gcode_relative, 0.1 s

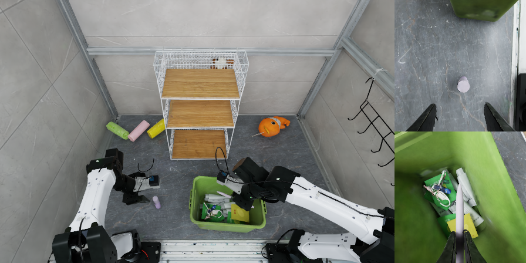R 158 -75 162, 16 36 -92, 87 -49 -4, 9. L 181 259 142, 8 -48 -87, -100 -8 -5, 57. Camera -129 59 883, 65 1 -76, 1 -100 0

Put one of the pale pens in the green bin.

T1 G91 G1 X-0.4 Y0.2 Z-0.4 A0.1 B0.2 C0.1 S0.0
T2 G91 G1 X-0.1 Y3.2 Z-2.1 A-0.1 B0.2 C0.5 S56.1
